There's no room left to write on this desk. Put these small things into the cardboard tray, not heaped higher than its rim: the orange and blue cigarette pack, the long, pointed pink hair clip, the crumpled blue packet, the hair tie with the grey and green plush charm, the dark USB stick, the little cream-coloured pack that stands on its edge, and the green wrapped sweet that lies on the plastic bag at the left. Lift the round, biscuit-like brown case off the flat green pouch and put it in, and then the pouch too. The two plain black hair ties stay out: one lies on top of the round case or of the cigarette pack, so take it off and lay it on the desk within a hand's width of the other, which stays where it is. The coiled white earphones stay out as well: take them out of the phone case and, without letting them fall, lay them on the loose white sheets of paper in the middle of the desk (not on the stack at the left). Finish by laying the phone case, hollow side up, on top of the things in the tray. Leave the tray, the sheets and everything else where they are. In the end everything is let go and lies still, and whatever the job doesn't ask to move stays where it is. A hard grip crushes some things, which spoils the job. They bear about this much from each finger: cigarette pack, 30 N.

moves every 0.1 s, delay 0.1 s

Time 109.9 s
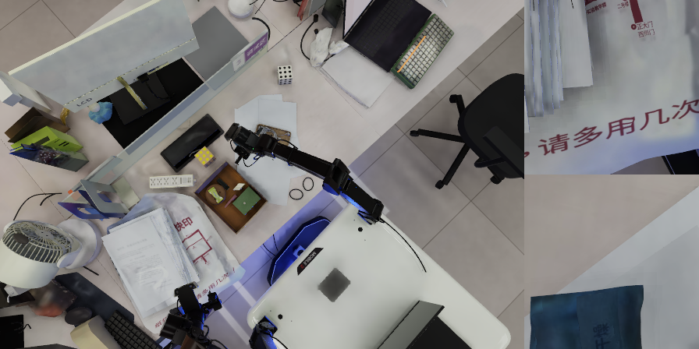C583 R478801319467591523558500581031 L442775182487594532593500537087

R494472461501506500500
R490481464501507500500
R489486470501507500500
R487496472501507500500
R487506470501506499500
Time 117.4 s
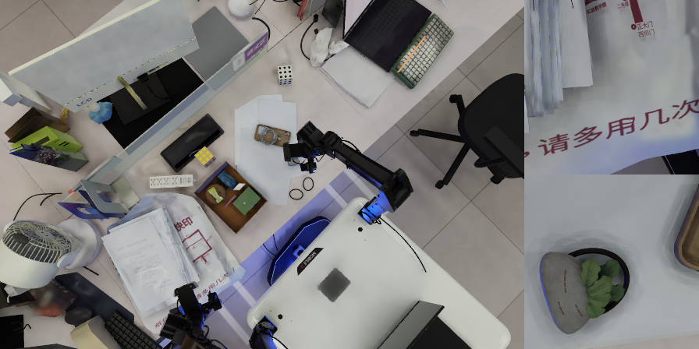C583 R534799309474596499489498599074 L442775182487594532593500537087

hold
hold
hold
hold
R494511498
R488520497
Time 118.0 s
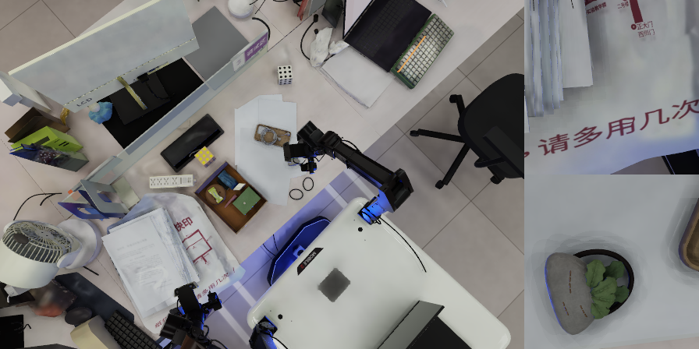C583 R534799308473596498488499599074 L442775182487594532593500537087

R489517498
R491516501
R493517502
R493519501
R494515502
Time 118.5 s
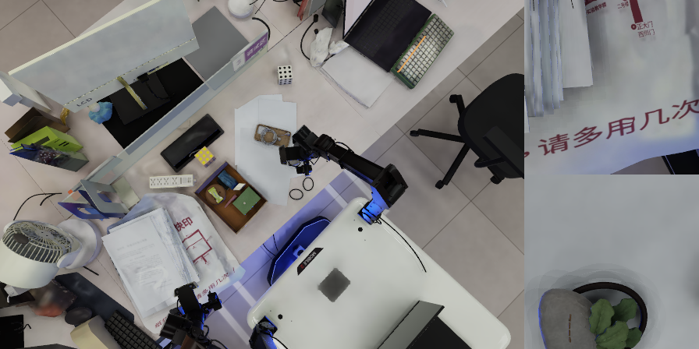C583 R531807307473596496488500599074 L442775182487594532593500537087

R495512503
R497509503
R497508502
R497509502
R497510501
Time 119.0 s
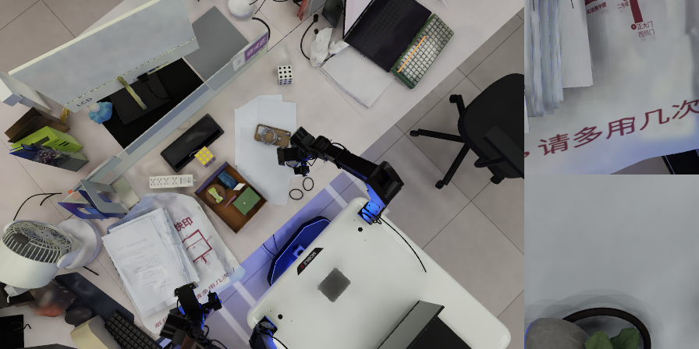C583 R529811307473596497488500599074 L442775182487594532593500537087

R498510502
R498508502
R498505502500501500495
R499502502500501500495
R499502501500501500490
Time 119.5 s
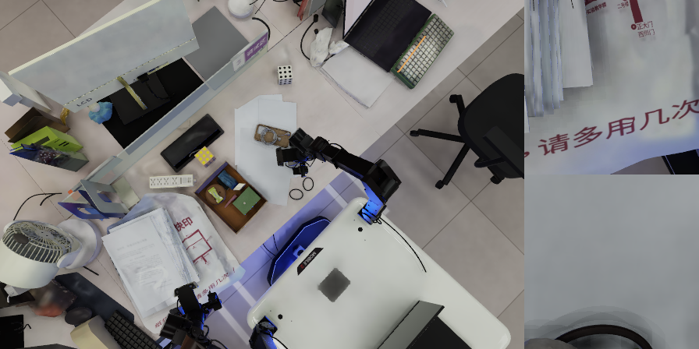C583 R529814307473596497488500599071 L442775182487594532593500537087

R499501501500501500490
R499501501500501500490
R499501501500501500490
R499501501501500500490
R499500501501500500490
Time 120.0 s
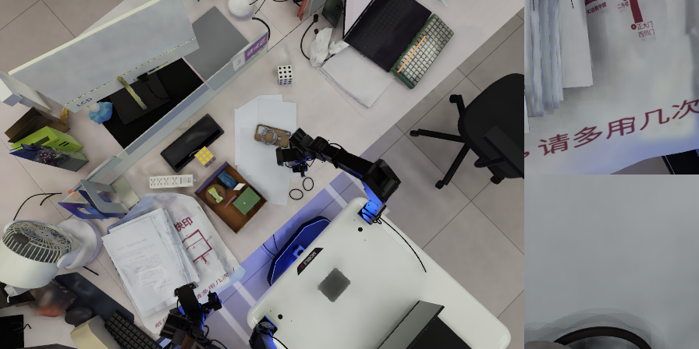C583 R528814307473596497489500599054 L442775182487594532593500537087

R500500501500500499490
R501500500500500499490
R501500500500500499490
R501500500500500500490
R501500500500500500490
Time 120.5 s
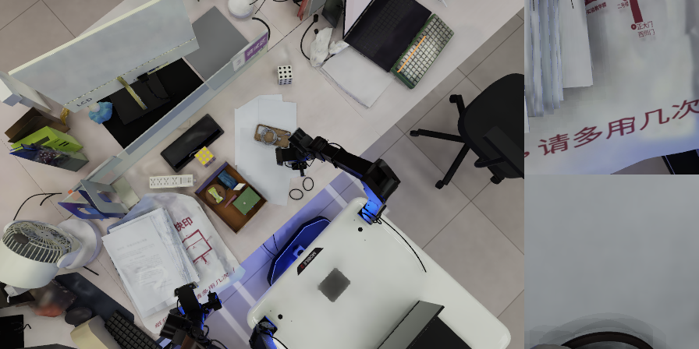C583 R528814307473596497489500599038 L442775182487594532593500537087

R501500500500500500490
R500500500500500500495
R500500500500500500495
R500500500500500500495
R500500500500500500505
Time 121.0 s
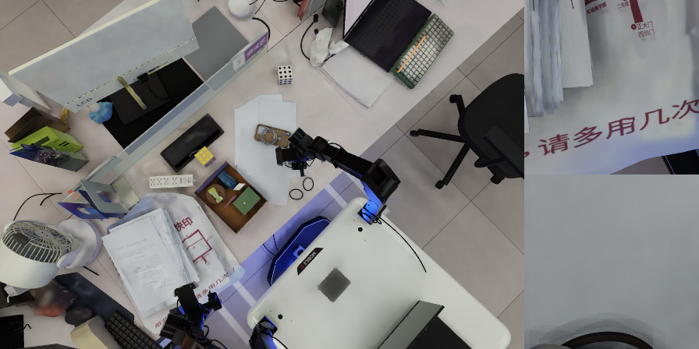C583 R528814307473596497489500599038 L442775182487594532593500537087

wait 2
R501489499
R502479499
R497462493500498500500
R491453486500496500500
R481454474499494499500
R475461467499493498500
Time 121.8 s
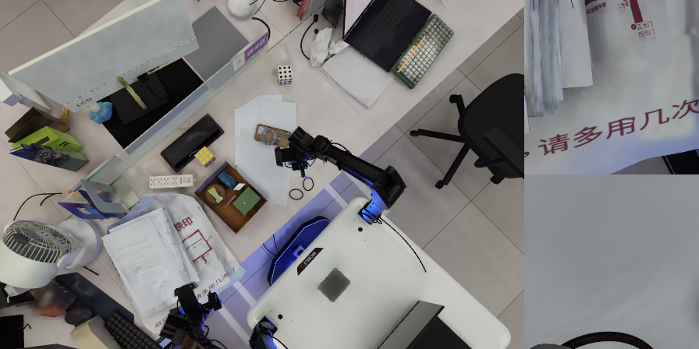C583 R526800304473596496485499599038 L442775182487594532593500537087

R475473467499494498500
R477480471499495499500
R478485474499496499500
R476487475499496499500
R475489474499496499500
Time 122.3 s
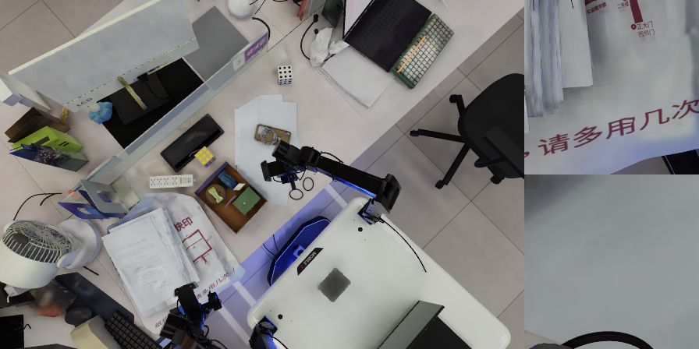C583 R514788290474596493475500597038 L442775182487594532593500537087

R475490474499496499500
R474492473499496499500
R473493473499495499500
R473495473500495499500
R473496474500496499500
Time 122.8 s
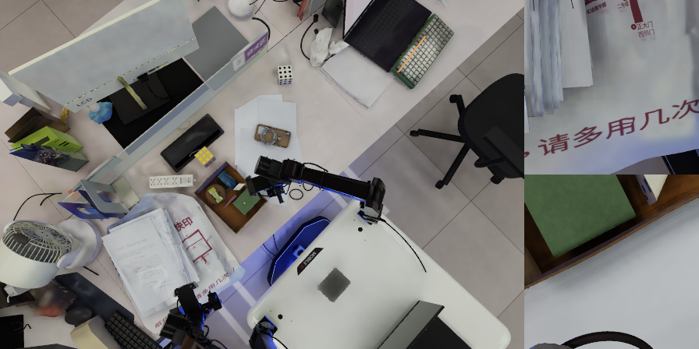C583 R501784277476596490466502594037 L442775182487594532593500537087

R473498474500496499500
R473499473499496499500
R473501473499495499500
R473503474499495499500
R473505474499495500500
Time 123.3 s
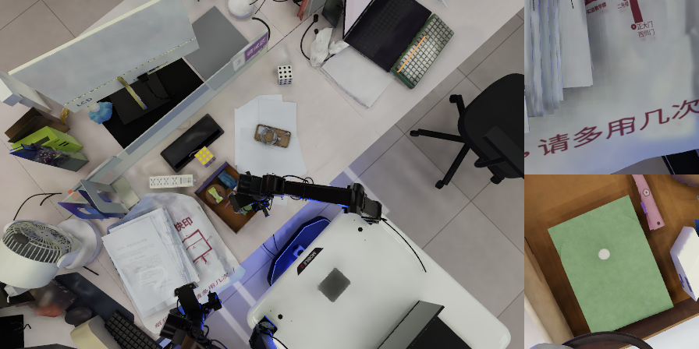C583 R487783264477597487459502591037 L442775182487594532593500537087

R473509475499495500500
R473513475499495500500
R474515475499495499500
R479523481499495499500
R483530486499495499500
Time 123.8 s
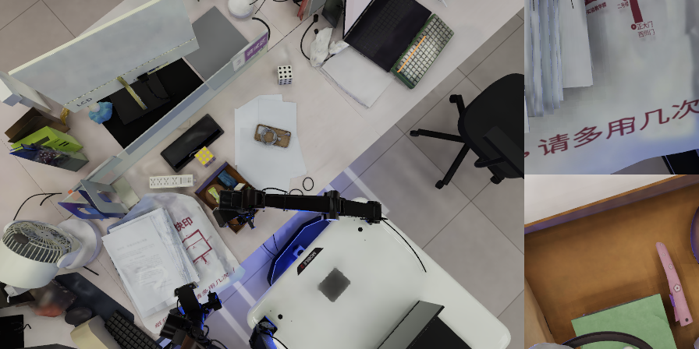C583 R474789253479597485451503587037 L442775182487594532593500537087

R484531491499495500500
R488518494499496502500
R491515495499497503500
R492516496499497503500
R492516497499497502500
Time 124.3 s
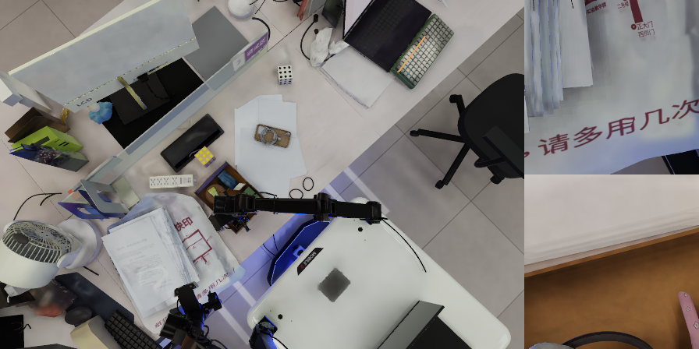C583 R470802250482597484447504585037 L442775182487594532593500537087

R492513497499498502500
R494513497
R495508498
R496507497
R497508497
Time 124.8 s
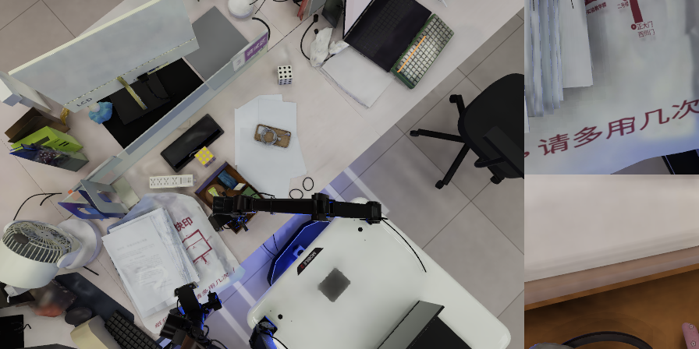C583 R468807250481597483446504584037 L442775182487594532593500537087

R497508498
R496508498
R496508497
R497506498
R498503498
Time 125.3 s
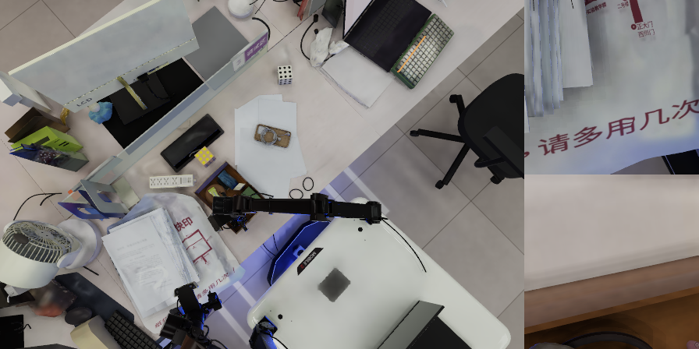C583 R468811250481597483446504584037 L442775182487594532593500537087

R498501498
R498500498
R498500498
R498499498
R498500498
R499500499
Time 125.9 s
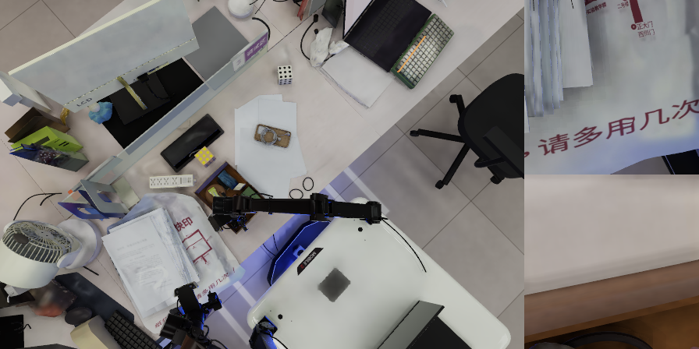C583 R467811250480597483446504584037 L442775182487594532593500537087

hold
hold
hold
R500499499500499500520
R500499499500499500520
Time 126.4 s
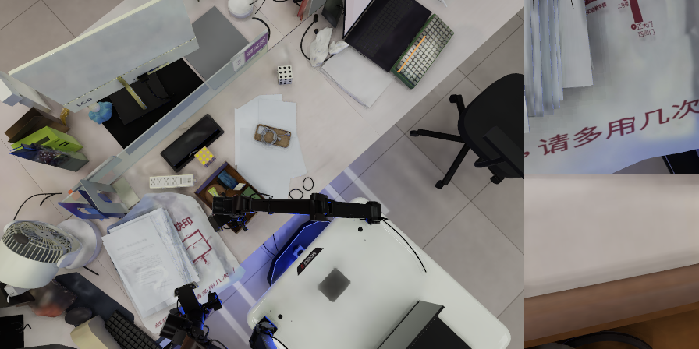C583 R467811250480596482445504584040 L442775182487594532593500537087

R500500499500499500513
hold
hold
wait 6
R505484506
R510467511
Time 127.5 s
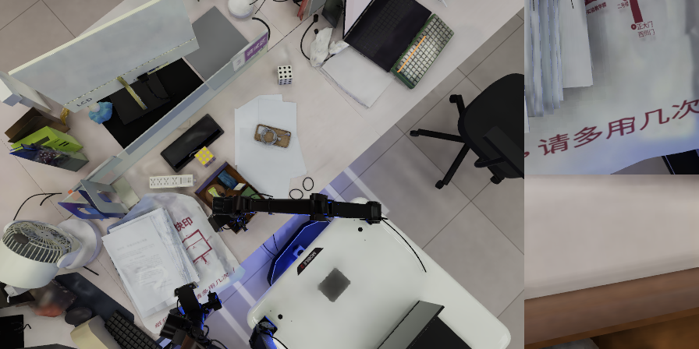C583 R467811250481596482444504583056 L442775182487594532593500537087

R515463521500500501495
R516467529500500502495
R517477533501500500490
R518484533503496499490
R519485533505493500490
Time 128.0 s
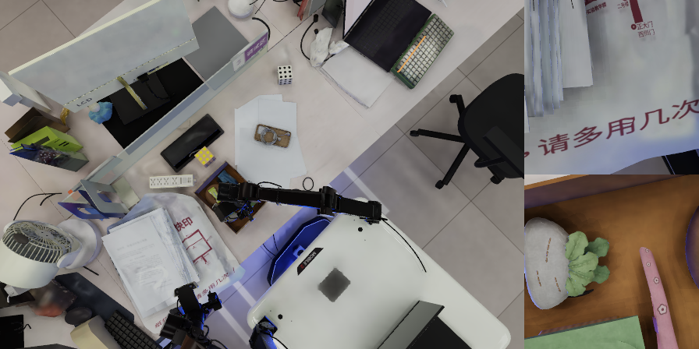C583 R474799261481597482444504583047 L442775182487594532593500537087

R519486533507491501490
R519488536508490501490
R518489537509489500494
R518490538509488499500
R519491537509488499500
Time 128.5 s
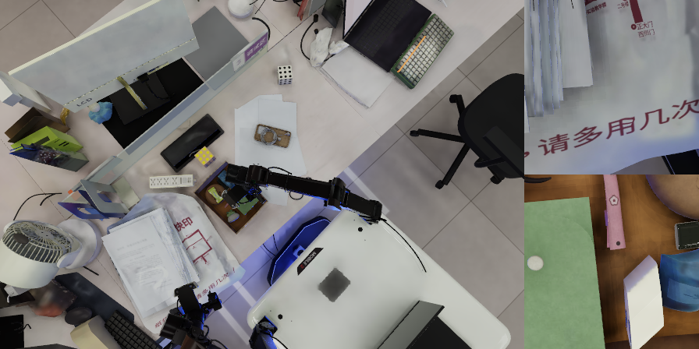C583 R482794276483598488433497574032 L442775182487594532593500537087

R519491538509488499500
R519491537509488499500
R519493538509488498500
R520493538509487498500
R520493537509487498500
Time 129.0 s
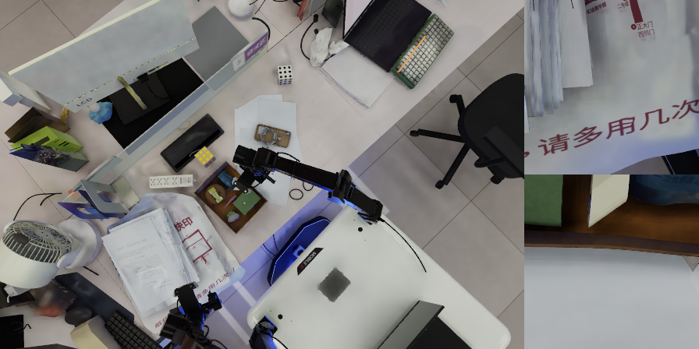C583 R491792295487599498419490558032 L442775182487594532593500537087

R519493537509488498500
R519495538509488498500
R519496538508488497500
R518495537508488497500
R516496534508489497500
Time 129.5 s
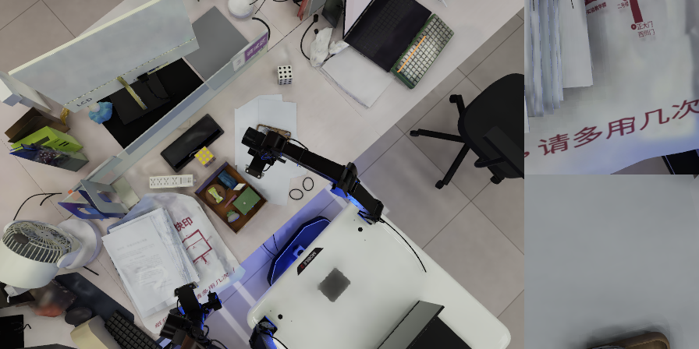C583 R498790310489599506410487542032 L442775182487594532593500537087

R514499529507491497500
R511499524506492497500
R507499517504494498500
R506500515503496499500
R506501513503497498500
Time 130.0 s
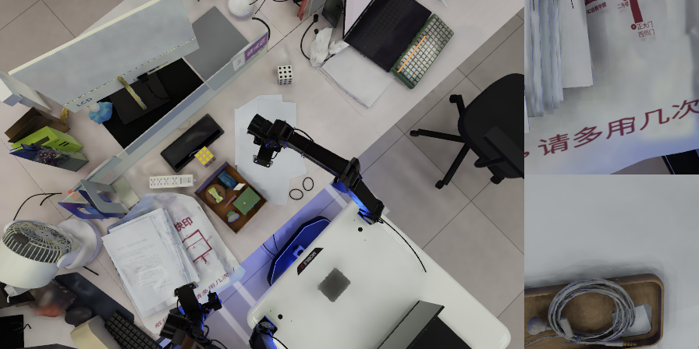C583 R502789321490599512405487529032 L442775182487594532593500537087

R505501513503498499500
R505502512503498498500
R505502512502499499500
R505502510502499499500
R504501510502499499500
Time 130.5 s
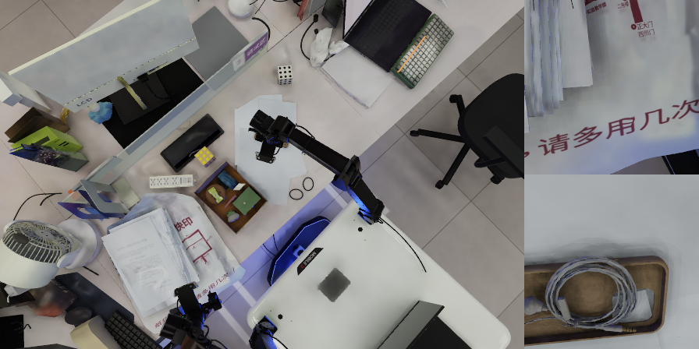C583 R504790325491599513404488526032 L442775182487594532593500537087

R504501509
R503501507
R503500504
R503500503
R503500503
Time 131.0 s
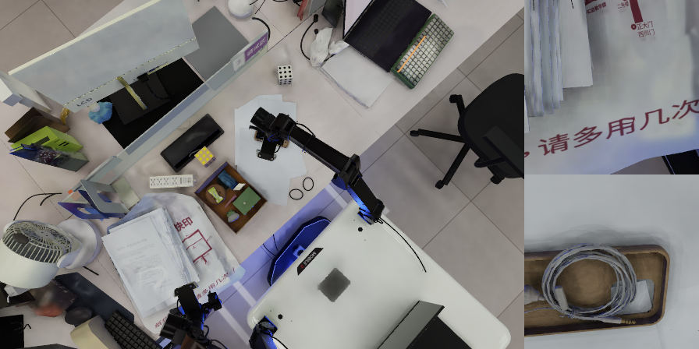C583 R504790327491599514404487525032 L442775182487594532593500537087

R503500503
R503500502
R502500502
hold
hold
hold
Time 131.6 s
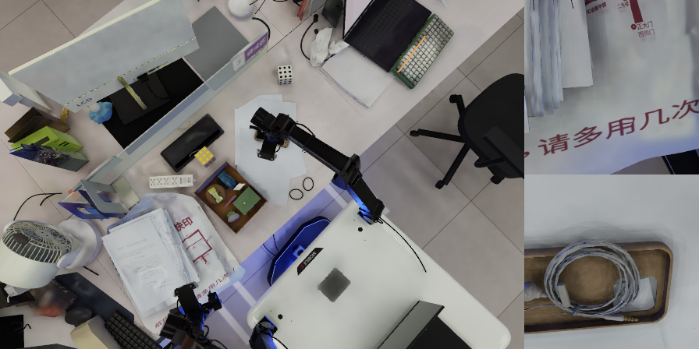C583 R505791327491599515404488525032 L442775182487594532593500537087

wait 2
R495509503501499500500
R490519506
R486530510
R485532511
R486528510
R491516506
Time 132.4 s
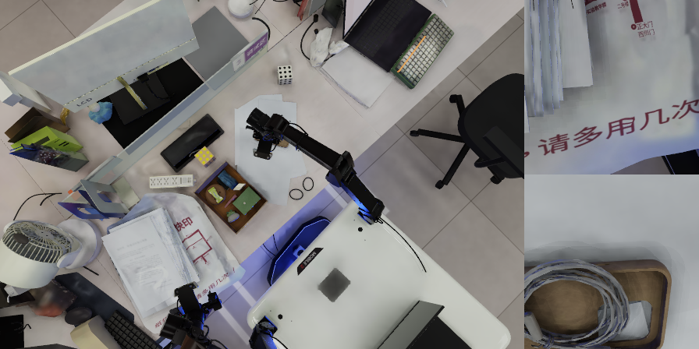C583 R501801330492599515404489525032 L442775182487594532593500537087

R494513505
R495513505
R495516504
R496514503
R497512503
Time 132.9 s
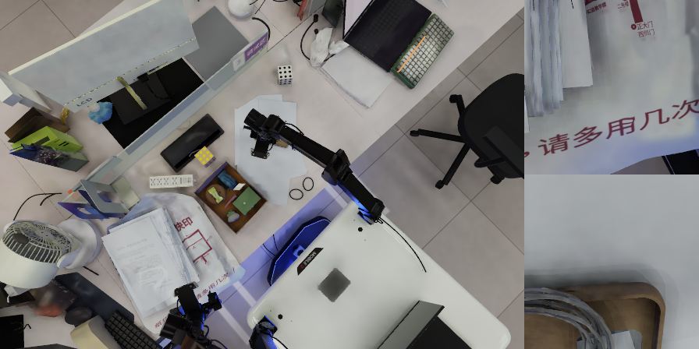C583 R498808332492598515404488524032 L442775182487594532593500537087

R498508502
R498508502
R498509501
R499510501
R499510501
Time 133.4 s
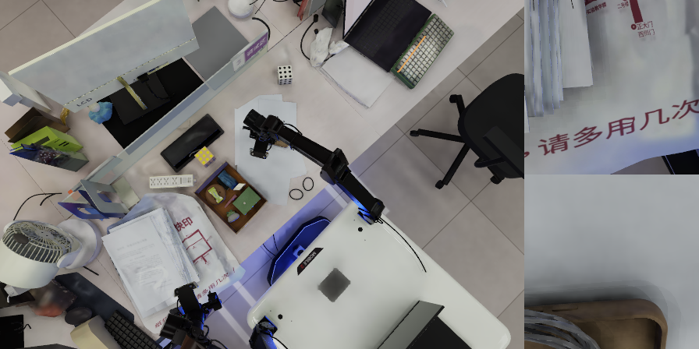C583 R498811333492598515404488524032 L442775182487594532593500537087

R499507501
R499505501501500501494
R499503500501500501494
R499500501501500501488
R498499501501500501488
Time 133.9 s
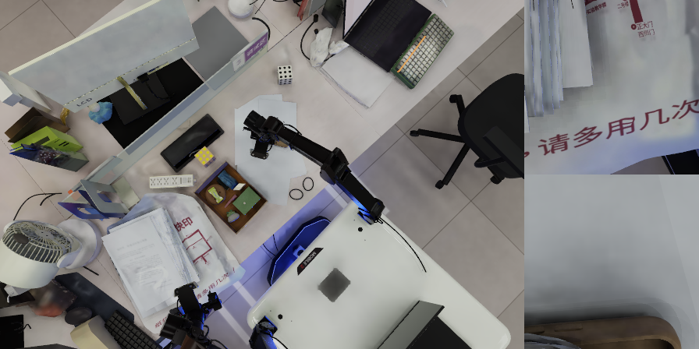C583 R498814333492598516404488524025 L442775182487594532593500537087

R497499501500500501488
R499500500500500501490
R500500499500500500492
R500500499500500500493
R501499500500500500495
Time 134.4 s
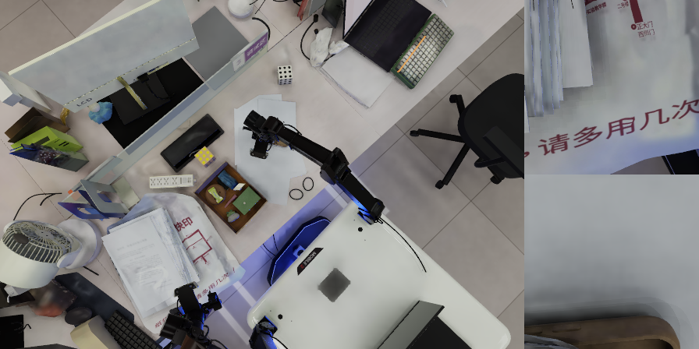C583 R497814334491598517404487524014 L442775182487594532593500537087

R501499500500500500495
R500500500500500500504
hold
hold
hold
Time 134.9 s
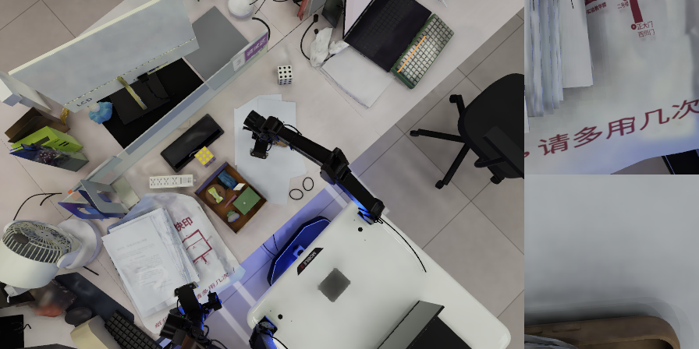C583 R497814334491598517404487524014 L442775182487594532593500537087

R503490497
R505480495
R507471482
R507467470
R501480460
R497494459499500501500
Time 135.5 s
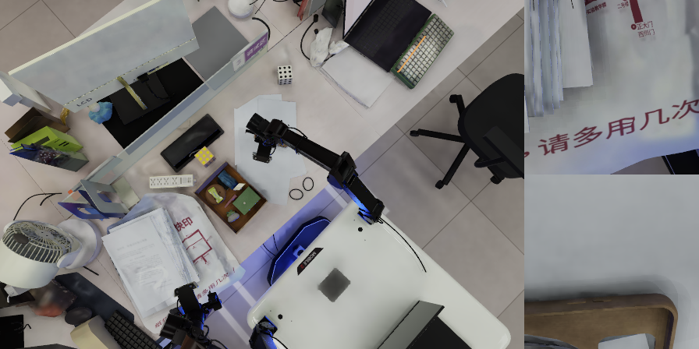C583 R500802324491598516404487523014 L442775182487594532593500537087

R497504463
R496506466
R493507466
R492509467
R494506480
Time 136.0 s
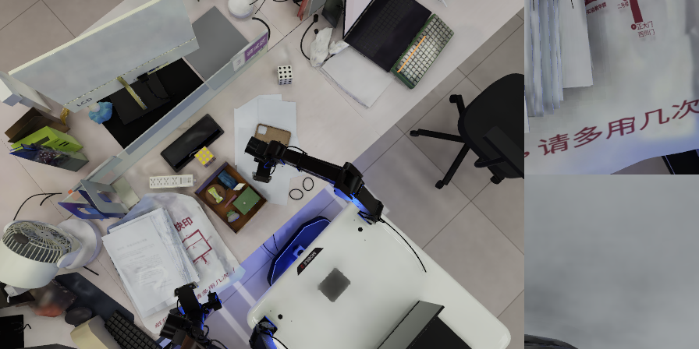C583 R500805307491599514403488523014 L442775182487594532593500537087

R495505486
R496506487
R496508485
R495507485
R496505490
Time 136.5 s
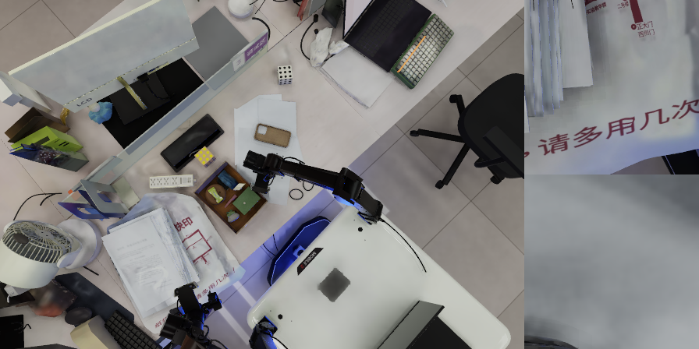C583 R499809298491599515404488523014 L442775182487594532593500537087

R496503494
R497503497
R497505499
R498507499
R497508499
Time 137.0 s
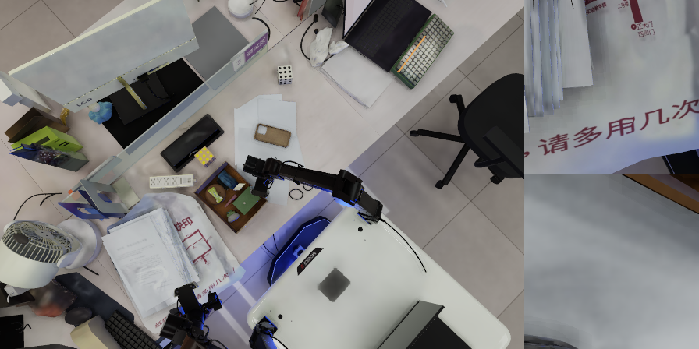C583 R498811296491598515404487524014 L442775182487594532593500537087

R498509499
R498507500
R499505500
R499503500
R499503500
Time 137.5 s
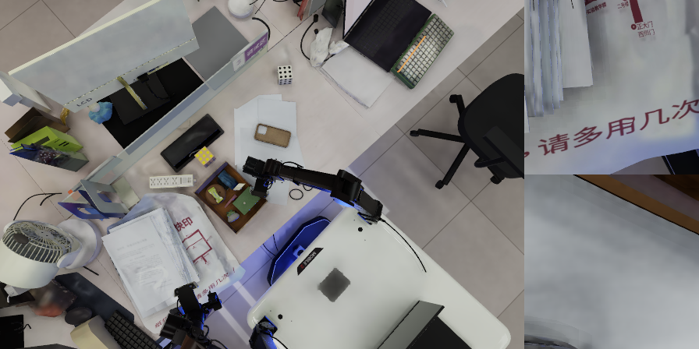C583 R498813295490598515404486524014 L442775182487594532593500537087

R499503500
R499503500
R499502500
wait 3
R500500500499499500514
R500500500499499500513
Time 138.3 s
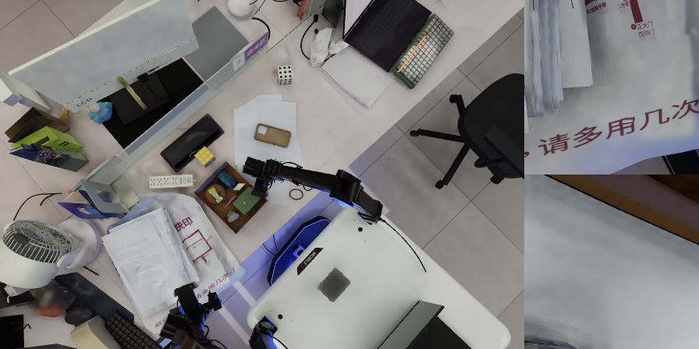C583 R498814295490598516404487524015 L442775182487594532593500537087

R500500500500499500509
hold
hold
hold
hold
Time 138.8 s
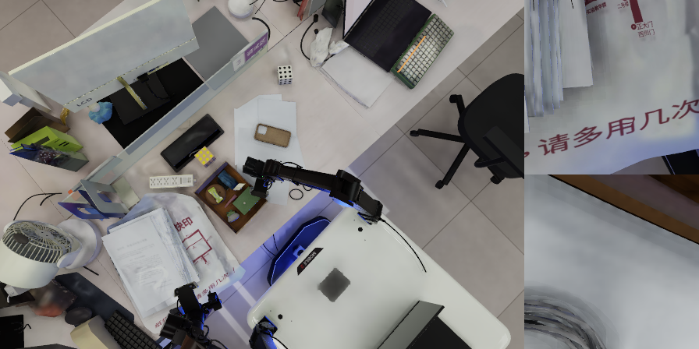C583 R498814295490598516404487524026 L442775182487594532593500537087

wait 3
R502486499499501500500
R504471499
R505466502499507502540
R506470505498512504540
R508478508496518504540
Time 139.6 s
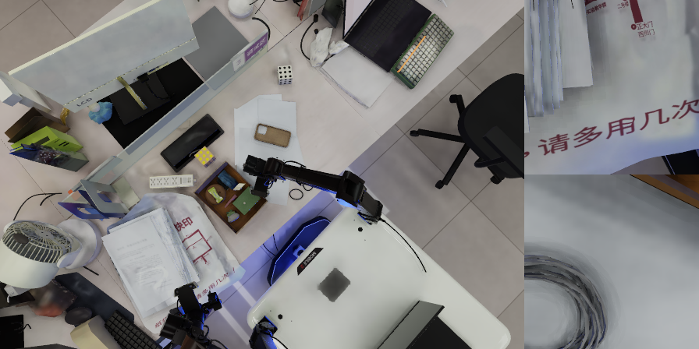C583 R499804296489598515405485529058 L442775182487594532593500537087

R509480511496521504530
R508481513496522505518
R508482514495522505507
R508484515495522506500
R509485515495522506500
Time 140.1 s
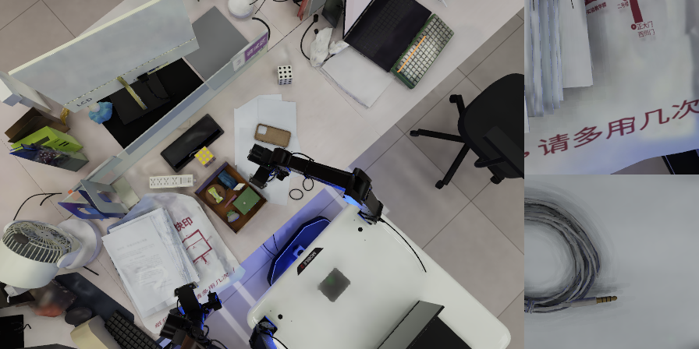C583 R502798302488598513419482556087 L442775182487594532593500537087

R508486516495523505500
R508487516495522505500
R508487517495522505500
R509488517494522505500
R508488517494522505500
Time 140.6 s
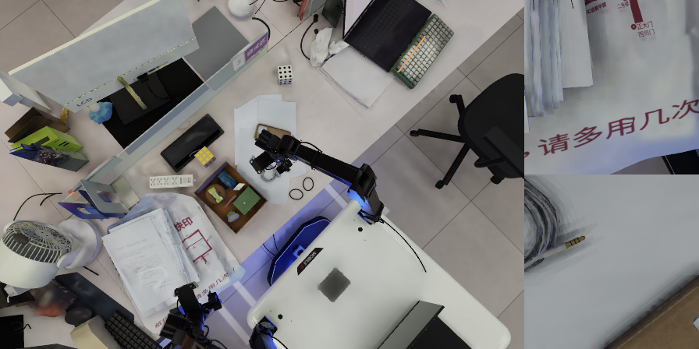C583 R507793311485598511447482583087 L442775182487594532593500537087

R508489517494522505500
R508489517494522505500
R508491517494522505500
R508492518494522504500
R508493517493522504500
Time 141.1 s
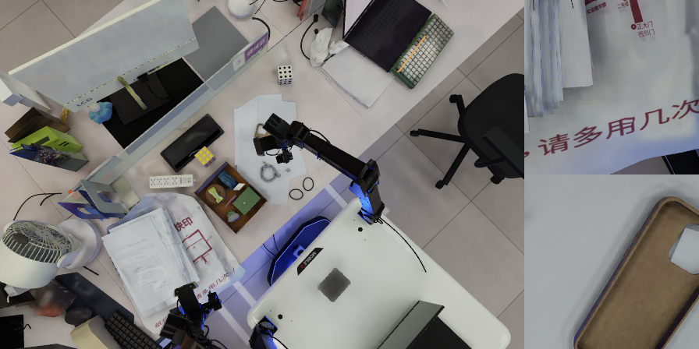C583 R511788321481598509479487597087 L442775182487594532593500537087

R505496510495514503500
R504497508495513503500
R503497509495514503500
R502497509495514503500
R504497509496514502500
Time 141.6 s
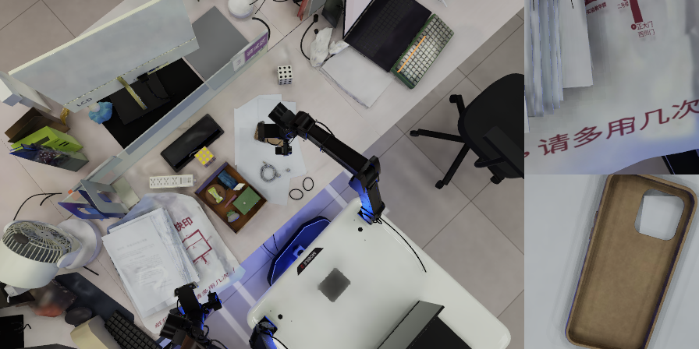C583 R513787326479597508500492600087 L442775182487594532593500537087

R503497506496513502500
R502497505495512502500
R501498504496510502500
R501499504497509502500
R501498505497508502500
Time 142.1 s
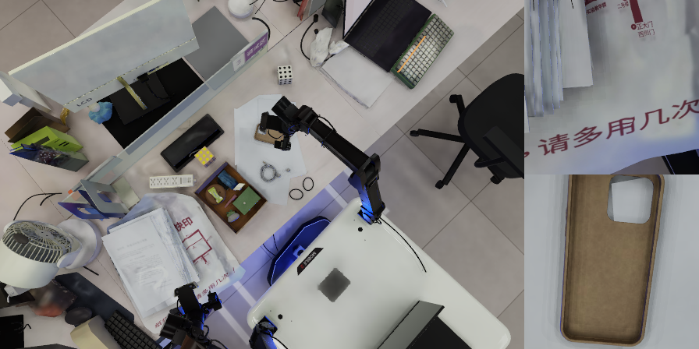C583 R515786329478597507518497598087 L442775182487594532593500537087

R501498505497507502500
R501498503498505501500
hold
hold
hold
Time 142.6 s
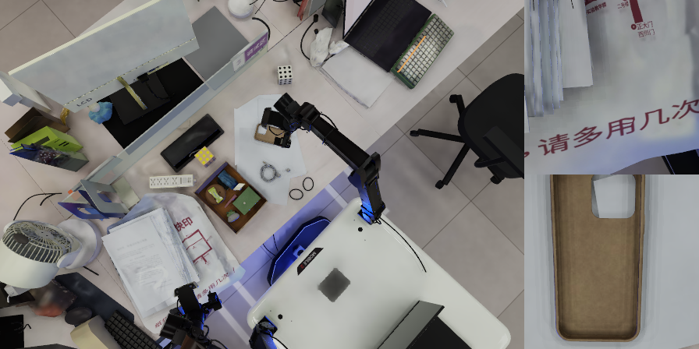C583 R516786331478597506525500597087 L442775182487594532593500537087

hold
hold
hold
hold
R495513500
R492526502
